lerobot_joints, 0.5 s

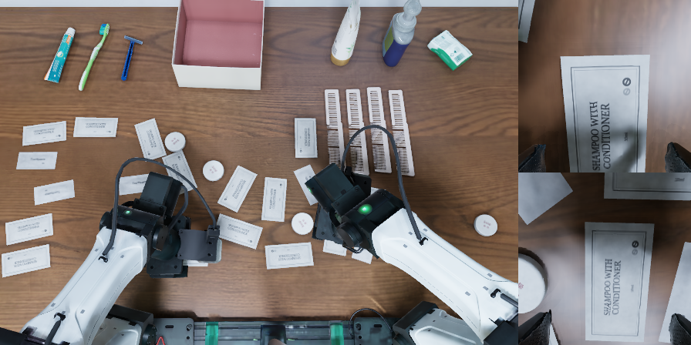R joints 37 79 43 -47 8 47, 204 -129 59, 18 -3 -98, -20 -98 0, 62. L joints -16 71 31 -47 10 75, 159 180 31, 1 -17 -99, -100 0 -1, 61. Camera 30 35 891, 32 -1 -95, 0 -100 1
{"right_j1.pos": 36.9, "right_j2.pos": 78.7, "right_j3.pos": 43.5, "right_j4.pos": -47.0, "right_j5.pos": 7.5, "right_j6.pos": 46.8, "right_grip.pos": 66, "left_j1.pos": -15.9, "left_j2.pos": 70.7, "left_j3.pos": 31.2, "left_j4.pos": -47.3, "left_j5.pos": 9.7, "left_j6.pos": 75.4, "left_grip.pos": 66}

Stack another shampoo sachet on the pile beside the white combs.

{"right_j1.pos": 36.9, "right_j2.pos": 78.7, "right_j3.pos": 43.5, "right_j4.pos": -47.0, "right_j5.pos": 7.5, "right_j6.pos": 46.8, "right_grip.pos": 67, "left_j1.pos": -16.5, "left_j2.pos": 74.2, "left_j3.pos": 28.8, "left_j4.pos": -42.1, "left_j5.pos": 9.2, "left_j6.pos": 74.4, "left_grip.pos": 66}
